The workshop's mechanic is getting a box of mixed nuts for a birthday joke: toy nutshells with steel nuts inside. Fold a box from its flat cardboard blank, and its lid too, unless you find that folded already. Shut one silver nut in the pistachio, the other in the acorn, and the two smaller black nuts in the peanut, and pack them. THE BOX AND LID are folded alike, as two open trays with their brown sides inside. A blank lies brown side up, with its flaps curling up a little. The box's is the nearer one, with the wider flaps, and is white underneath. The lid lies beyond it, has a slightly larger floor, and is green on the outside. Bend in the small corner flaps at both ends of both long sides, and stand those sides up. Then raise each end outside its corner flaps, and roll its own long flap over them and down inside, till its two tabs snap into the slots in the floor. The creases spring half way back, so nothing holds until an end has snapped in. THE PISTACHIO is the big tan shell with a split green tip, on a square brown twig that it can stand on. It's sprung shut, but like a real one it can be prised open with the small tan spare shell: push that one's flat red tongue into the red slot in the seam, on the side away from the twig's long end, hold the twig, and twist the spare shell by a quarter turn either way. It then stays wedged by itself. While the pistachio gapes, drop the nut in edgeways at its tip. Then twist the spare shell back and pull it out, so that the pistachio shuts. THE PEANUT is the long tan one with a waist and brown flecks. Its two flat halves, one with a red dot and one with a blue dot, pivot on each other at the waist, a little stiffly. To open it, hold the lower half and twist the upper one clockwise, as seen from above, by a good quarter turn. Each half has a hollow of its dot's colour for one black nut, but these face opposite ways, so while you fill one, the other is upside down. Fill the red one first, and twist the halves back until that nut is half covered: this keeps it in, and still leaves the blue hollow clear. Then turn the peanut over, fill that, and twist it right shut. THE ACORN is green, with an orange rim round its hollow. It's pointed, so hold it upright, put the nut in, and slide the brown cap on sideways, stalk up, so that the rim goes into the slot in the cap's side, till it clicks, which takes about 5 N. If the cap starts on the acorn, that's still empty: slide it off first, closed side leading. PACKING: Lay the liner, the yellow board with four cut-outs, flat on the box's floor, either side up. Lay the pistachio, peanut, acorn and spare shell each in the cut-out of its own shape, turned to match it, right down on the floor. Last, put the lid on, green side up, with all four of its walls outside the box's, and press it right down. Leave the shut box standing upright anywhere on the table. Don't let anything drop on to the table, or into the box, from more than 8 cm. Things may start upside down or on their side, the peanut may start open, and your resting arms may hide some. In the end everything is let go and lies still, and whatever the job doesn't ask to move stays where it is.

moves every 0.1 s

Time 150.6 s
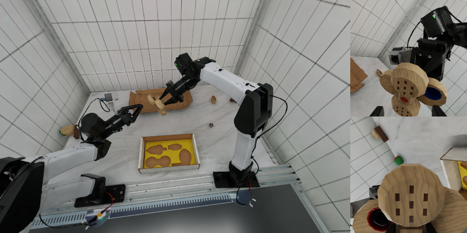C549 R482606361422560484561569461027 L462604358576477561542445428044

R495444476482501521490 L515464471516511490500
R496447477484499519490 L511476478511508493500
R497454480488498516490 L505485486507504495500
R499458482490498514490 L502490490505503497500
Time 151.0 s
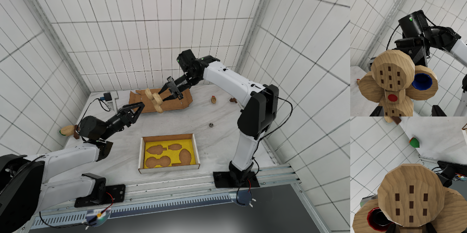C549 R481597358415548477552567447027 L466598353579467553533450420044

R500463484494498512490 L500493492504502498500
R501466486497498512490 L499495494503501498500
R502470487500498510490 L500496494503501498500
R502474489502497509490 L500496494503501499500
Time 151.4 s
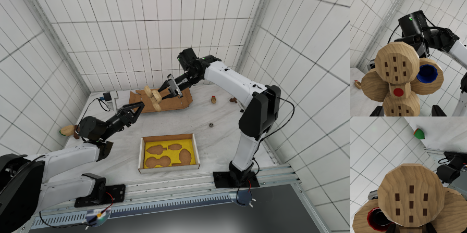C549 R481593357413543474549565442027 L466597353579466552532450419045

R502477490503497508490 L499497495503501499500
R502478490503497508490 L499497494
R502478490503497508490 L500497494
R503478491504498508490 L500497494
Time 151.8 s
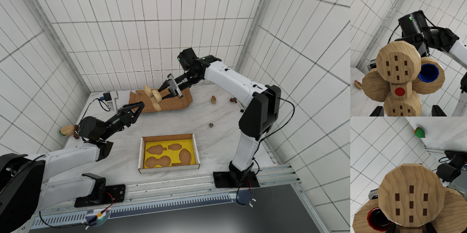C549 R481593357413542474549565442027 L466597352579466552532450419045

R503479491504498508490 L500497494
R503479491504498508490 L499497495
R502479490504497507490 L499497495
R502478490504497507490 L499497494
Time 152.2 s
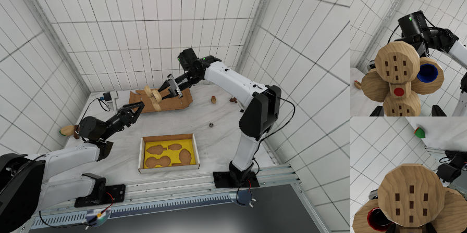C549 R481593357413542474549565441027 L466597352579466552531450419045

R503478490504497507490 L500497494
R503478490504497507490 L500497494
R503478490504497508490 L500497494
R502478490504497508490 L499497495
R502478490504497508490 L499497495
R502478490504497508490 L499497495
R502478490504497507490 L500497494
R500500500500500500490 L500500500500500500500
L500500500
hold
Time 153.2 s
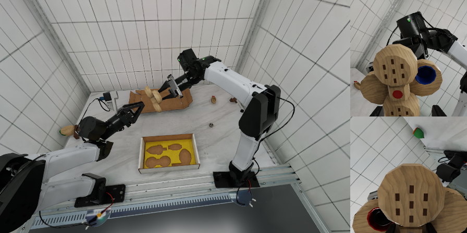C549 R481594357414543474550563440027 L466597352579466551531450419045

R500496499
R500493499502499503490
R500493499502499503490
R500493499502499503490
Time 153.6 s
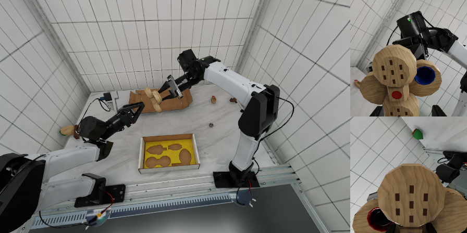C549 R481595357414543474550562440027 L466598353579467552531450420045

R499493498502499503490 L499498499
R499493498502499503490 L499498499
R499493498502499503490 L500498499
R499493498502499503490 L500498499
R499493498502499503490 L500498499
R500487496503498504490 L499498499
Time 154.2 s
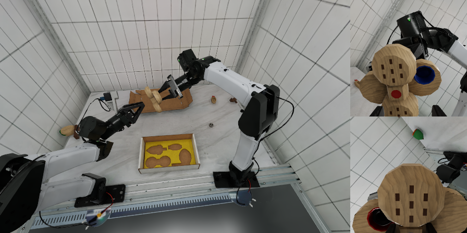C549 R481595357414543474549563440027 L466597353579467552532450420045

R501478490505497508490 L499498499
R502473487506496509490 L500498499
R502474488505497509490
R503480489504497507490
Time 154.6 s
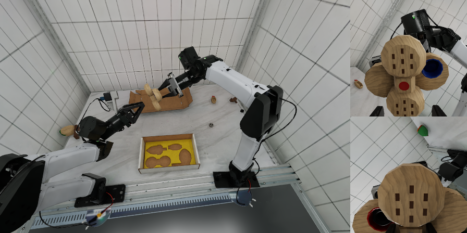C549 R481590356412540475547568443027 L466597353579467552532450420045

R502487491502498504490
R501492493501498502490
R501494493
R502494494
R502494494
R502494494
R501494493
R501494493
R502494494
R502494495
R502494494
R502494494
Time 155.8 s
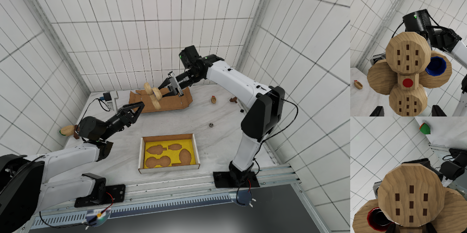C549 R481589356411539474546569444028 L466597352579466552531450419045

R502494494 L500499499501500500500
R502494494 L499498496502501499500
R502494494 L499498494503501499500
R502494494 L499498494
R502494495 L500499495
R502494495 L500501496
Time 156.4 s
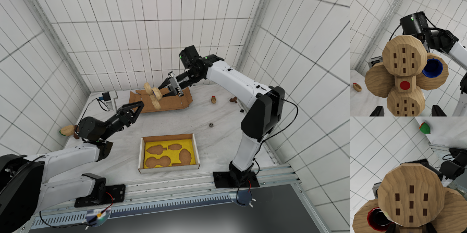C549 R481589356411538474546569444028 L466596352578465551531451418045

R502494495 L500502496
R502494495 L500502497
R502494496 L500502497
R502494496 L500502497
R502495496 L500503497
R501496497 L500502497
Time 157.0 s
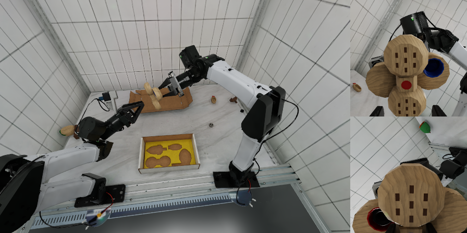C549 R481589355411538474546569444028 L466596352579464551531452418045

R501496497 L500503497
R501496497 L500503497
R501496497 L499503497
R501496497 L499503497
R501496497 L500503497
R501497498 L500503497
R501498499 L499503497
L499503497
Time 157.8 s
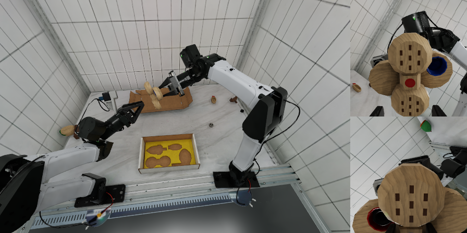C549 R482588354411538474546570445028 L466596352579464551531452418045

L499503497
L499503497
L508499502500500499500
L515494507501500498500
L517492509
L514489514502498499500
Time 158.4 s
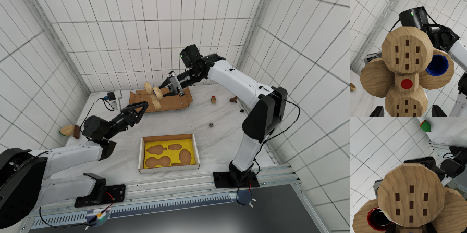C549 R482588354411538474546570445028 L471595352579464549528450418045

L511488513503497499500
L510490512503497500500
L509495511501497500500
L507496511
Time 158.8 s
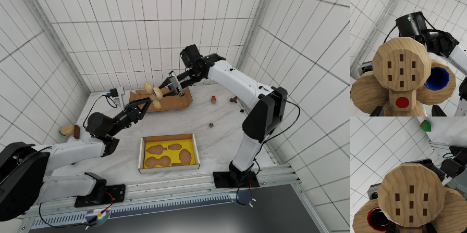C549 R482588354411538474546570445028 L474592354578462549528452417045

L507496511
L508497511
L509497511
L508499510
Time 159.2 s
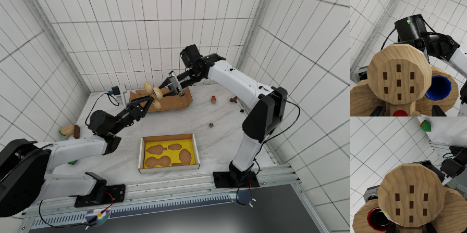C549 R482588354411538474546570445028 L476591355578461549528452417045

L505501509
L503502507
L503503507
L503503506
L503502506
L503502505
L503502505
L503502505
L503502505
L503502505
L503502505
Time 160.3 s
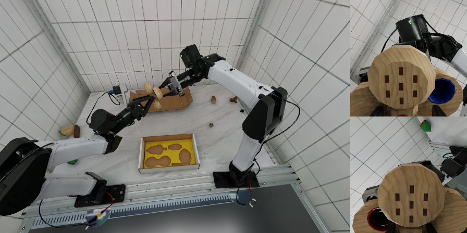C549 R482588354411538474546570445028 L476591356577461550529452417045

L502502505
L502501505
L501501503
L501500502
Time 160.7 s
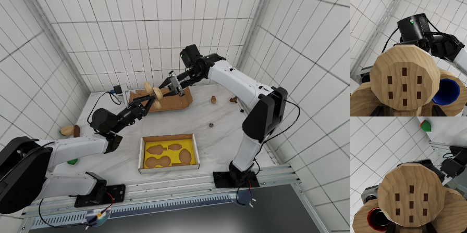C549 R482588354411538474546570445028 L477591357578462550530452418045

L501501502
L501500502
L501500502
L501500502
L501500502
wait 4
L500500501500500501493
L500501501500500501493
L500500500500500500486
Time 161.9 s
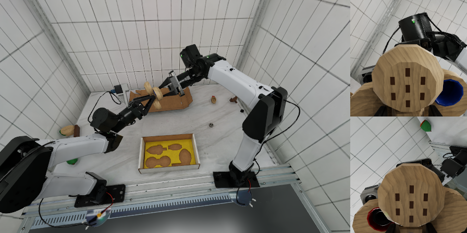C549 R482588354411538474546570445028 L477591357578462551530452418036

L500500500501500500486
L500499500501500500486
L500500500501500500486
L500500500501500500493
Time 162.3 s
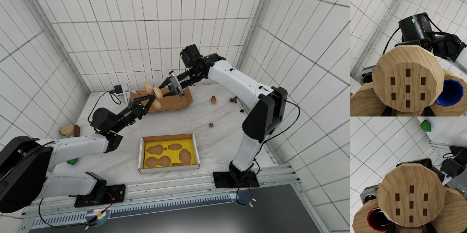C549 R482588354411538474546570445028 L477591357578462551530452418028

L500499500501501500493
L500500500501500500493
L500499499
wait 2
R499500500506499504490 L499499499499501499490
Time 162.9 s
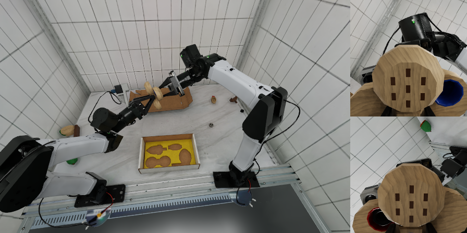C549 R482588354411538474546570445028 L477591358578462550530452418028

R499500500512497507490 L499499499
R499500500518496510490 L499500499497501498490
R499499500523495511490 L499498499497502498490
R499498500525495512490 L499497498496502497490
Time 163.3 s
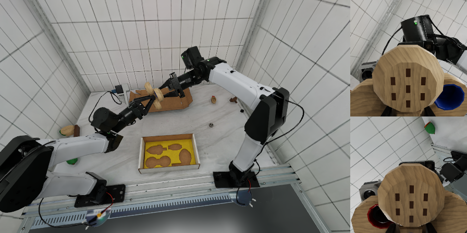C549 R482589355409534475542579455027 L477592358578463551530451418028

R499497499526495513490 L499497498496502496490
R499497499527495513490 L499497498495502496490
R499496499528495513490 L499496498495502496490
R499496499521496510490 L499496498496502496490
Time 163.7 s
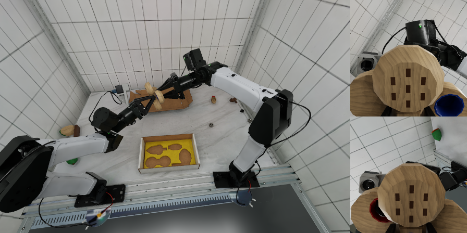C549 R483590354407529477535590474027 L477592358578464551529448420028

R499496499515497507490 L499495497497501497490
R499496498510498505490 L499495497498501497490
R499496498508499504490 L499496497498501497490
R499497498507499503490 L499496497498501497490
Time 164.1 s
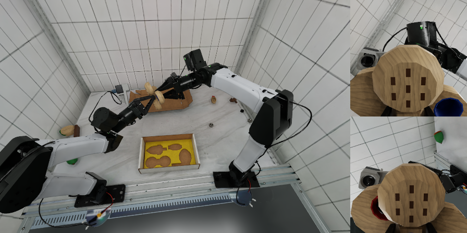C549 R483590354407528477533592480028 L477592358577464552529447420028

R500497498506500503490 L499496497498501498490
R500497498506500503490 L499496497499501498490
R500497498506500502490 L499496497499501498490
R500497498506500502490 L499496497499502498490
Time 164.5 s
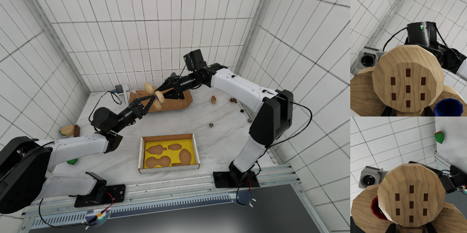C549 R483590354407528477532593480028 L477592358577464552529446421028

R500497498505500502490 L499496497499502498490
R500497498505500502490 L499496497499502498490
R500497498505500502490 L499496497499502498490
R500497498505500502490 L499496497499502498490
R500498499505500502520 L500496497
R500500500505500502520 L500496497
R500501500504500501515 L499495497
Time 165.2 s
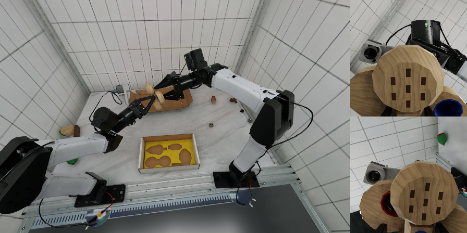C549 R483589354406526478529594485046 L477593358578465552527443422028

R501505500 L499493497503500498490
R500506500 L499493497503500499490
R500506500 L499493496503500499490
R511503503 L499493496503500499490
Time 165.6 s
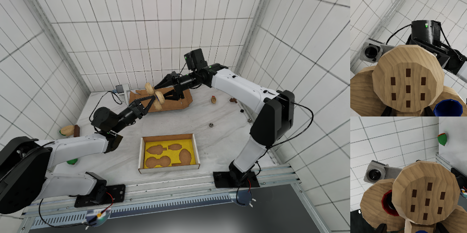C549 R483589354406526478529595486046 L477593358578465552527443422028

R521501506 L499493496503500499490
R532499508 L499493497503500499490
R538497511499502497500 L499492496504500499490
R536506518501505494500 L499492496504500499490
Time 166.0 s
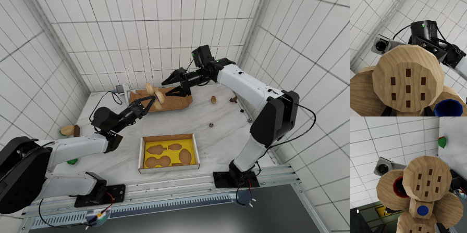C549 R491586358405525481527596490046 L477593358578466553527442423028

R533519523502508491500 L499492496504500499490
R529535531502511488500 L500501500502501506490
R527545539503514486500 L502510505499501512490
R527549543504515484500 L503521510496502520490
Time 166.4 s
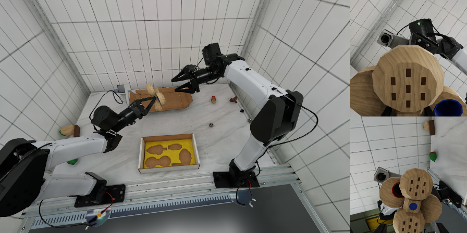C549 R500589366405530492530595496046 L478595359581471552528443423027

R528552543505516483500 L504529514494502525490
R529552543505516482500 L505536516493503529490
R530553543505516482500 L506541515492504530490
R533551543505516482500 L506544514491504531490
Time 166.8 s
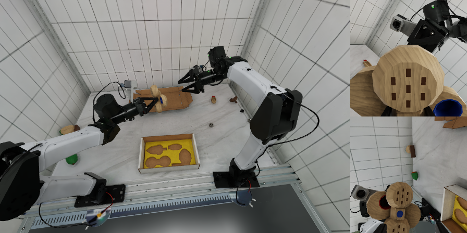C549 R507598377409541509541591500046 L479601364585495552541446427027

R537551542505515482500 L505547514490504531490
R541552542505516481500 L505552516489504533490
R545553541505516480500 L503556516488505534490
R550555540505516479500 L502558515488505536490
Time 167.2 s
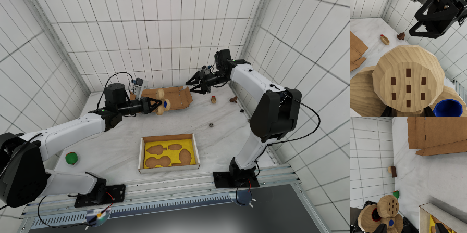C549 R517608388418550526553585502046 L481612369584525547553452430027

R554555539504517478500 L501559515487505537490
R561556537504517476500 L500560515487505539490
R565557535503517475500 L500561513487505540490
R569557531503517474500 L498562511486506541490
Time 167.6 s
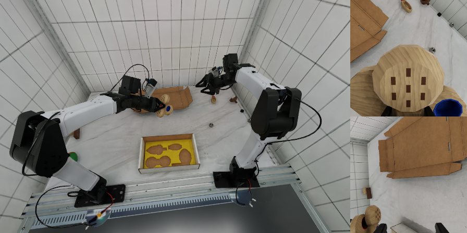C549 R533619399433561543567574500046 L483625377571558540566465433027

R572557528502517474500 L495562511485506542490
R572555522500517474500 L493560511485505541490
R573552519499516474500 L491559509485505541490
R572549513498515475500 L489557505485505539490
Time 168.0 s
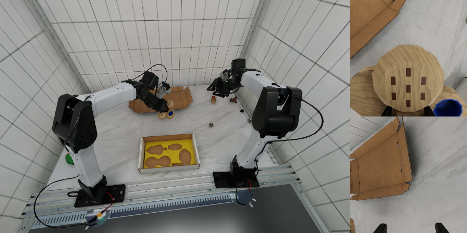C549 R552630406454570555581559493046 L486639384547584528573482434027

R572548509497515475500 L488555504486505538490
R575548503495515475500 L486557501487504534490
R577548500494515474500 L485560498487504530490
R578547494492515474500 L484555493489503522490
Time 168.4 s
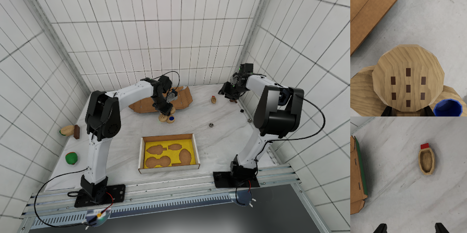C549 R572638409477576561589541482046 L486654388523596519574496432027

R577546490491515475500 L485548491492502515490
R572543486490514476500 L487535491495502509490
R568540483490513478500 L490529493496502506490
R560538481489512480500 L493522495497502505490
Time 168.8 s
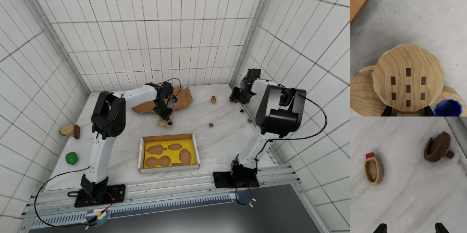C549 R591646407500580561593522471046 L484661386516598515573498432027

R554536481489511482500 L495518495497502504490
R544535482489509485500 L494518494497502504490
R538535482490508488500 L494518493496502504490
R531532483490507490500 L493518492496502505490
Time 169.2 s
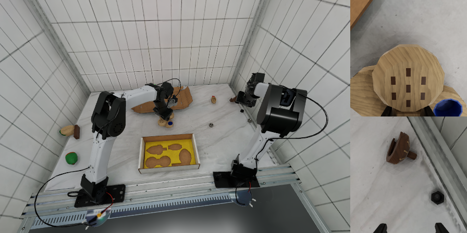C549 R602651404513581558593510465046 L484662387517597516573499432027

R527530484491507492500 L493516493496502504490
R521526486492506494500 L493516493496502504490
R517524486492506495500 L493516492496502504490
R513522487492505496500 L493516492495502504490
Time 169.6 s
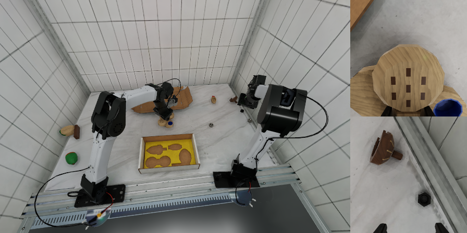C549 R606653404518580557593505463046 L484662387517597516573499432027

R511521487492505497500 L493515492495501505490
R510522487492505498500 L494515492495501504490
R509522487492505499500 L493515492495501504490
R509522486491505499500 L493515492495501504490
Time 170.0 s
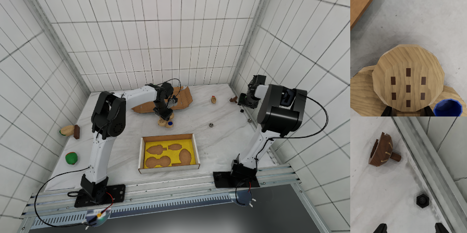C549 R606653404519580557593504463046 L484662387517597516573499432027

R509522486491505499500 L493515492495501504490
R508522486491505499500 L494515492495501504490
R509521486491505499500 L494515492495501504490
R509521486492505499500 L494514492496501504490
R509521486492505499500 L494513492496501504490
R508521486491505499500 L494513493496501504490
R508521486491505499500 L494512493496501504490
R508521487492505499500 L494512493496501504490
R508521487492505499500 L494512493496501504490
R508521486491505499500 L494512493496501504490
R508521486491505499500 L494512493496501504490
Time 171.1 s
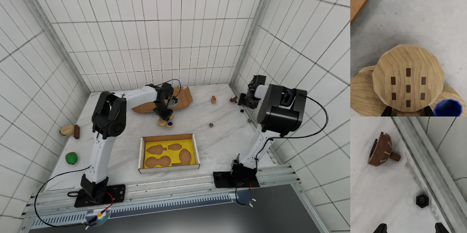C549 R606653404519580557593504463046 L484663387516598516573499432027

R508521486491505499500 L495511493496501504490
R508521486492505499500 L496508494497501503490
R508521486492505499500 L497504496
R507519487492504499500 L497504496
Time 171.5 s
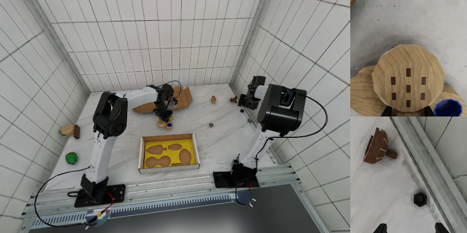C549 R607655403520581556592503462046 L483665386514598514573500431027

R506515489493504499500 L498504496
R505514490494503499500 L498504496
R505514490494503500500 L498504496
R505514490494503500500 L497504496
R505514490494503500500 L498504496
R504513490494503500500 L498504496
R504513490494503500500 L497504496
R504513490494503500500 L497504496
R504513490494503500500 L498504496
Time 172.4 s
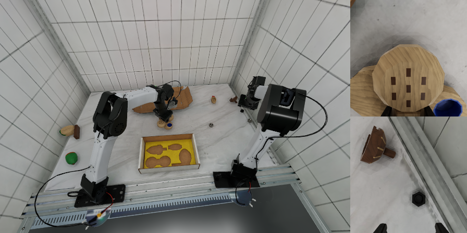C549 R607655403521581555592502462046 L483665386514598514573500431027

R504513490494503500500 L498504496
R504512491495503500500 L498504496
R503509493496502500500 L498504496
R501505495 L498504496
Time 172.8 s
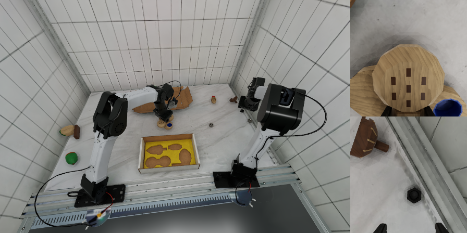C549 R608658401522583551592501460046 L483665386514598514573500431027

R500503497 L498504496
R500503497 L498503497
R500503498 L498503497
R500503498 L498503497
R500503498 L498503498
R500502498 L498503498
R500503498 L499503498
R500502498 L498503498
R500502498 L498503498
R500502498 L498503498
R500502498 L498503498
R503511502499501500493 L498503498
R506519506499502500493 L499503498
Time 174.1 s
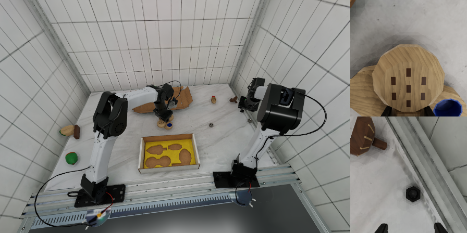C549 R608659401522584550592500460042 L483665386514598514573500431028

R505518506500502500493 L498503498
R506515509 L499503498
R507509512504502499500 L499503498
R507506513504502499500 L499503498
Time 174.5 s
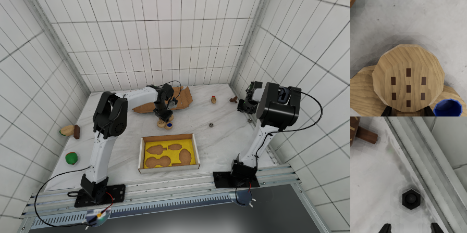C549 R609666402522585547591500459038 L483665386514598514573500431028

R507506513504502499500 L498503498
R506504513504501499500 L499503498
R506501513504501499500 L499503498
R505498512504501499500 L499503498
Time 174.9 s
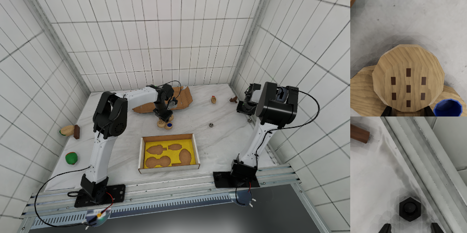C549 R610670403522586547591500458038 L483665386514598514573500431028

R505497512504501498500 L499503498
R506496514505501498500 L499503498
R506498515505501498500 L499503498
R505498515504500499500 L499503498
